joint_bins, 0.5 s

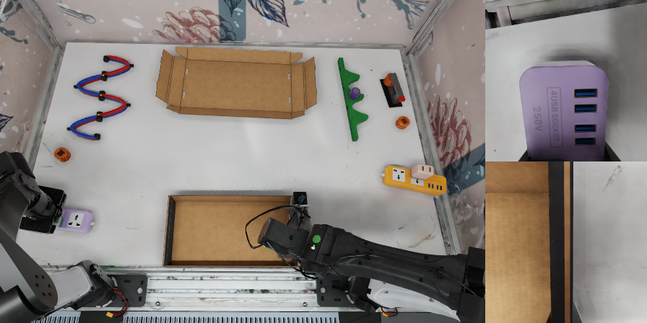R joints 66 71 32 -42 19 64, 127 -151 28, 34 0 -94, 0 -100 0, 8. L joints 34 79 39 -43 -9 -48, 172 448 31, 1 21 -98, 99 -14 -2, 48. Camera -12 -4 847, 38 -2 -92, 0 -100 2

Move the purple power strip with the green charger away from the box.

128 128 128 128 128 128 4 128 128 128 128 128 128 103
